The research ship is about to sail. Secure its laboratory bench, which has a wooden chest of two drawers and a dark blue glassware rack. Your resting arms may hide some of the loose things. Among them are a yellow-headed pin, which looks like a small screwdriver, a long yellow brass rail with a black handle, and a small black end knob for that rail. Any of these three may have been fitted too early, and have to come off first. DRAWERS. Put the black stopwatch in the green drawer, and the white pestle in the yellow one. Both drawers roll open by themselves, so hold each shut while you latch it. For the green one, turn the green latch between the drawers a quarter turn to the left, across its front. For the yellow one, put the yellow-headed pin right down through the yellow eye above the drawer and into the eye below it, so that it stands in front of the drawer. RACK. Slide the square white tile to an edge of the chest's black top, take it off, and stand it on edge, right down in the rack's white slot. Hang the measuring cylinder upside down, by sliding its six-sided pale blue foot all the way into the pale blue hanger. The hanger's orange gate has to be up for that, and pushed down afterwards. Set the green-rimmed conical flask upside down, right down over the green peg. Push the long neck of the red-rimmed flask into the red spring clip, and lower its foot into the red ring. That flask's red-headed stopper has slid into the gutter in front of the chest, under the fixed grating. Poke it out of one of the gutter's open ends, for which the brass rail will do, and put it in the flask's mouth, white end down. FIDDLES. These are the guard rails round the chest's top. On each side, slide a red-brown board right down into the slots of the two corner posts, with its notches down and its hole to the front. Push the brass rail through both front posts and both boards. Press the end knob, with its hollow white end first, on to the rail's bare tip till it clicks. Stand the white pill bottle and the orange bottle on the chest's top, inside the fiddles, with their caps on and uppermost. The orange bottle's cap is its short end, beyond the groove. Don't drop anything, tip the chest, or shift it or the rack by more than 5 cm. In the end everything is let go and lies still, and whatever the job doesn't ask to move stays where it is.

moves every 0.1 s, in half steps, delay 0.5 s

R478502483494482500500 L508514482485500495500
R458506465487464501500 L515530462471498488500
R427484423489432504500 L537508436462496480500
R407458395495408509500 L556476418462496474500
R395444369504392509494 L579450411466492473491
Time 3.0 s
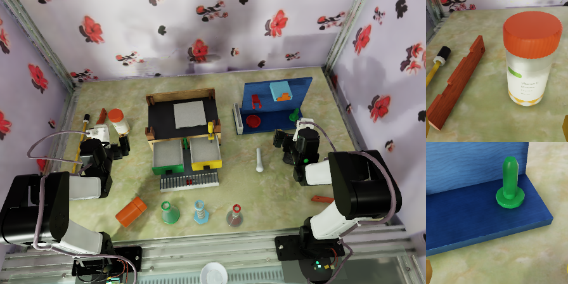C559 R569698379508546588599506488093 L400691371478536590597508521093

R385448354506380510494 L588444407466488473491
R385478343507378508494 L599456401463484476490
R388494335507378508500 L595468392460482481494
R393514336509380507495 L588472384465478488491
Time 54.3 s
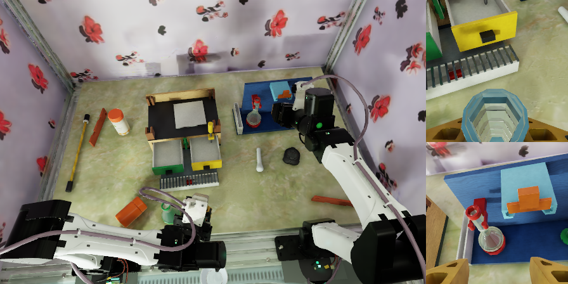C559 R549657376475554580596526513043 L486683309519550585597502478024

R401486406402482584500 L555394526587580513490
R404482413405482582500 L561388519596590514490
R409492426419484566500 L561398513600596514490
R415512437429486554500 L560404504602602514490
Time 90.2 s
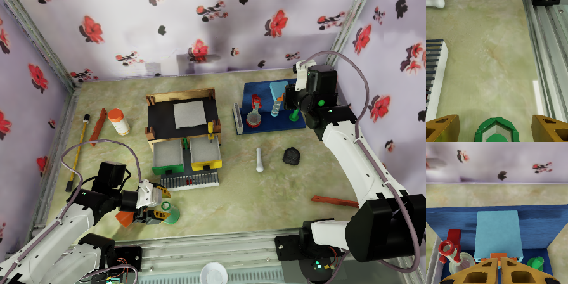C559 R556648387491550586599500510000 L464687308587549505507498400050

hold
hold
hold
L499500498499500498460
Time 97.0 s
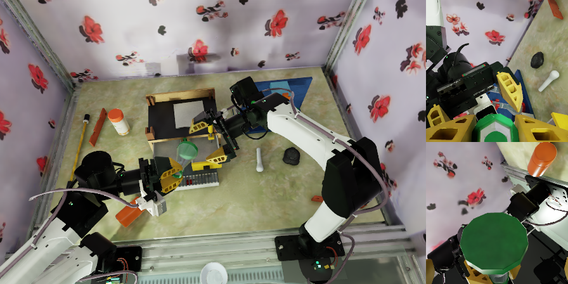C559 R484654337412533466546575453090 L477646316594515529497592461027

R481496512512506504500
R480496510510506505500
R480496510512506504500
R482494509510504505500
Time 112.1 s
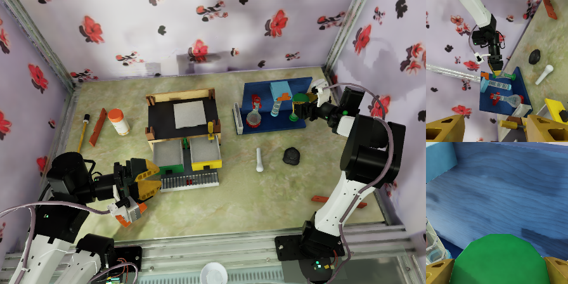C559 R574682405443534575580503560058 L464644312595515528497592462043

R499506498
R499506498
R501506497
R499504498
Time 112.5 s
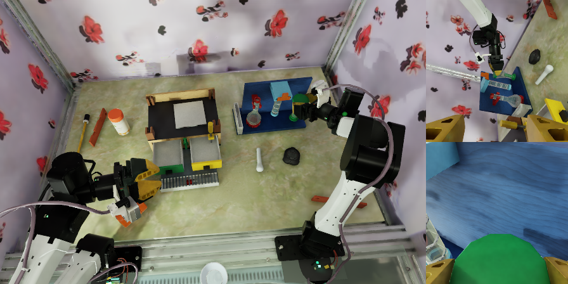C559 R574683405443533575580502560058 L464644312595515528497592462043

R499506498
R501504497
R499504498
R499504498
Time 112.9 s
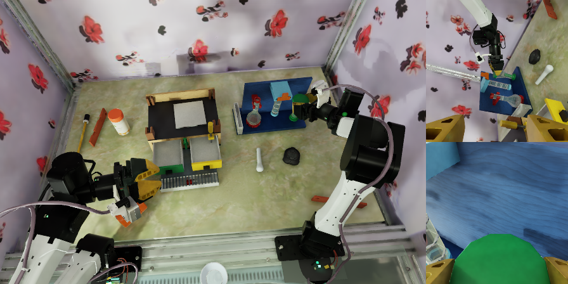C559 R574683405443533575580502560058 L464644312595515528497592462043

R501504497
R499504498
R499504498
R499504498
R501504497
R499504498
R499504498
R500500500500500500490
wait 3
R493482503506496500490
R486464503513492499490
R486466503513492499514
R488470503511492500514
R497472493509492501513
R503474481504492500500
R521476460501496502500
R539472442497500503500
R549472427487514501500
R545476424476526499500
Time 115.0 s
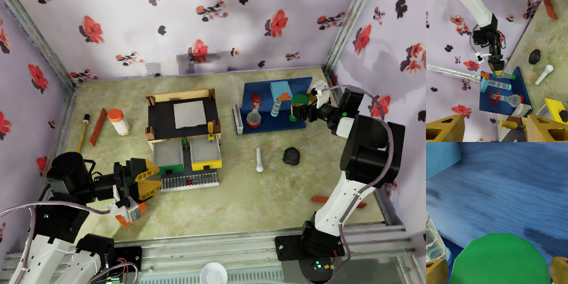C559 R574683405443533575580501560071 L464644312595515528497592462043

R517494412457548495500
R503512404441568491500
R488522393429580489506
R480522390425586489506
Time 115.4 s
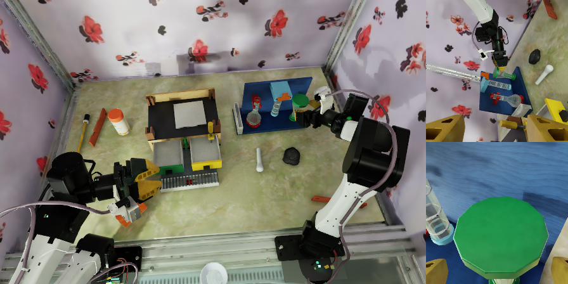C559 R579686398445539574582506557071 L464644312595515528497592462043

R481524385424590487506
R485526379426594486500
R481522391432590486500
R479510409443584486500
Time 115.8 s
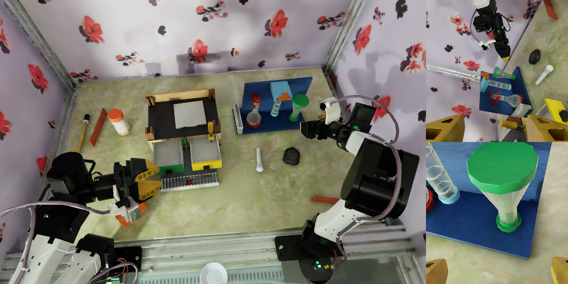C559 R579688380468562572594513531074 L464644312595515528497592462043

R483504457465566488500
R486512497482550492500
R497526514492532497500
R502522523499520498500
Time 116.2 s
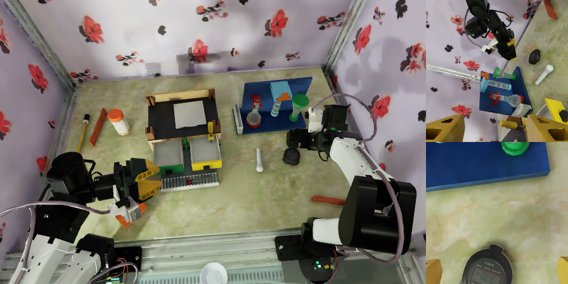C559 R571692365491585552599511499079 L464644312595515528497592462043

R505500528508512499500
R502492532511508500500
R501490530511508500500
R501490530511508500500
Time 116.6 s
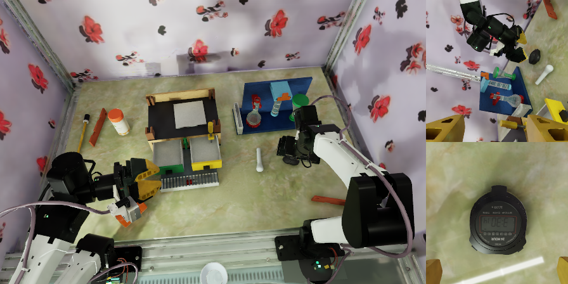C559 R566698355508595530597500474079 L464644312595515528497592462043

R501488530511508500500
R501488530513508499500
R500486528511506500500
R499486524511504500500
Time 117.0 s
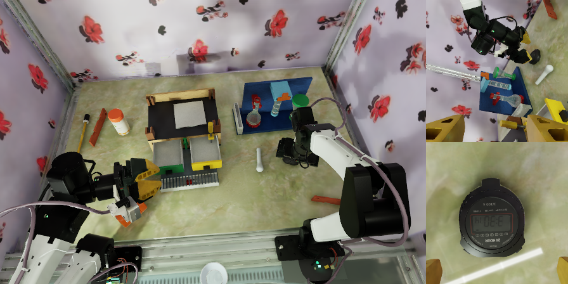C559 R567701354509596526596499471079 L464644312595515528497592462043

R498488518507502502500
R499490513
R498494507
hold
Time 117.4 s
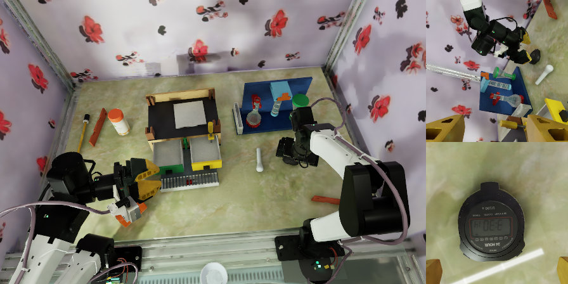C559 R567701355510596527595499469079 L464644312595515528497592462043

hold
hold
R498506505503496501500
R494510513504492500500
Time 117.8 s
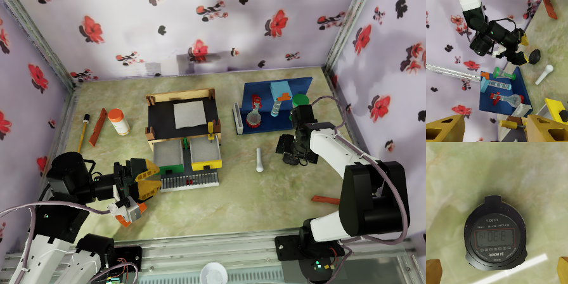C559 R567699358511595530594500467079 L464644312595515528497592462043

R494526517504490500500
R496538517503490501500
R497540510500490500500
R497542499498492501500
R497538493496492501500
R498538490496494501500
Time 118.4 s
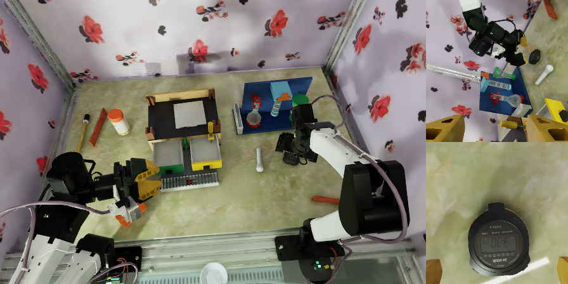C559 R567699360510594532594501467079 L464644312595515528497592462043

R500536489494494502500
R499532487494494502500
R500532483492496501500
R502532478490496502500
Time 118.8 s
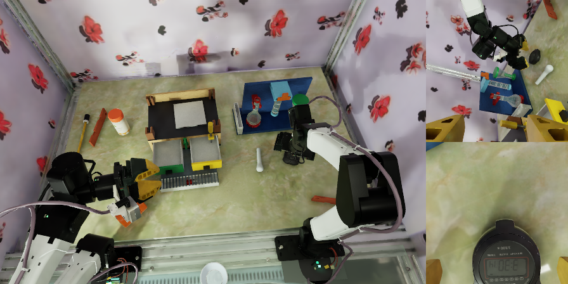C559 R566703363510593535595501469079 L464644312595515528497592462043

R503534475490496502500
R503530475490496502500
R501524476492496501500
R500520478493496503500
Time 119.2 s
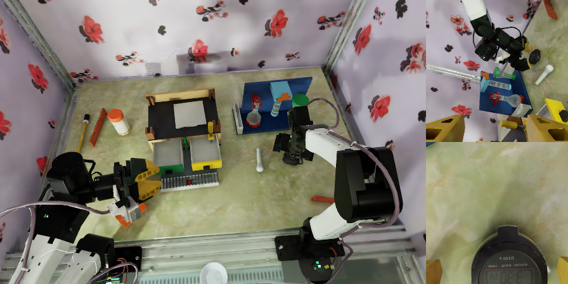C559 R566706364510593535595501470079 L464644312595515528497592462043

R500520478494496502500
R500520478494496502500
R500520478493496503500
R500514483494498502500
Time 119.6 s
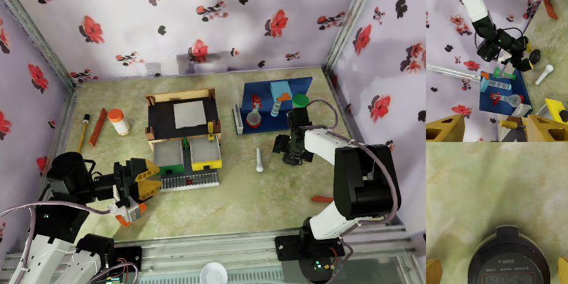C559 R566708364510594533595500470079 L464644312595515528497592462043

R499506492
R497504493
R499502496
hold
hold
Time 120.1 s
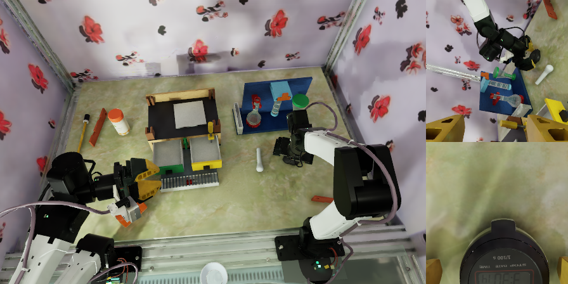C559 R567710362511594532596499471079 L464644312595515528497592462043

hold
R500498500500500500460
R500498500500500500460
R500498500500500500460
